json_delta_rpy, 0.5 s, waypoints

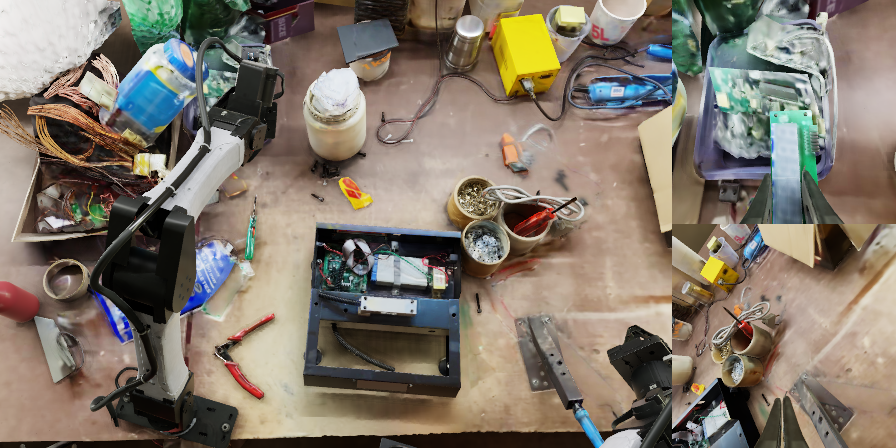R 270 -402 234, 77 1 -64, -39 -79 -48, 0. L 531 275 116, 58 35 -74, 30 -93 -20, 20. Camera 19 -42 1019, 35 10 -93, 27 -96 0

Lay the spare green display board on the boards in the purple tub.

{"right": {"position": {"x": 0.1, "y": 0.2, "z": -0.1}, "rotation": {"roll": 0.0, "pitch": 0.1, "yaw": 0.0}}, "left": {"position": {"x": 60.3, "y": 22.9, "z": -10.6}, "rotation": {"roll": 1.1, "pitch": -5.0, "yaw": 8.1}, "grip": 0.15}}
